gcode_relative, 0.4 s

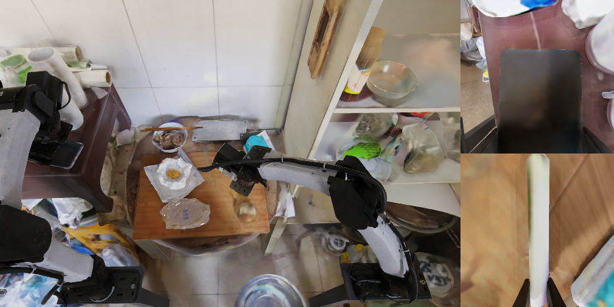R 315 -10 30, 34 2 -94, 82 -49 28, 15. L 302 516 262, 15 50 -85, 98 -20 6, 75. Camera -103 29 842, 55 1 -84, -1 -100 -2

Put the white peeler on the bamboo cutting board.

T1 G91 G1 X1.3 Y1.4 Z-11.6 A0.0 B0.2 C0.0 S8.6
T2 G91 G1 X-0.1 Y2.3 Z-10.5 A-0.7 B1.6 C0.0 S62.3
